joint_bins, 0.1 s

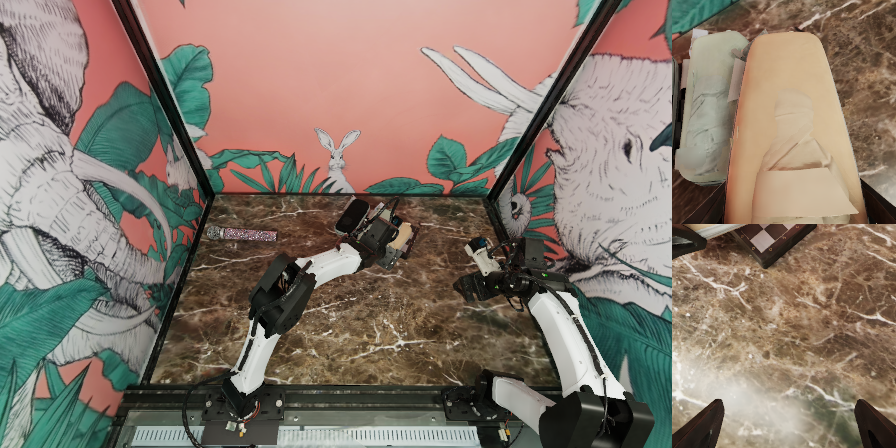R joints -9 62 53 -52 -17 -26, 267 -295 164, 49 21 -84, 36 -93 -2, 93. L joints -45 122 92 -15 -8 0, 419 -83 97, 58 -40 -71, -63 -77 -8, 78. Camera -129 87 894, 63 -2 -78, 0 -100 2

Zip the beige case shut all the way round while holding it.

128 128 128 128 128 128 254 128 132 129 126 125 127 104
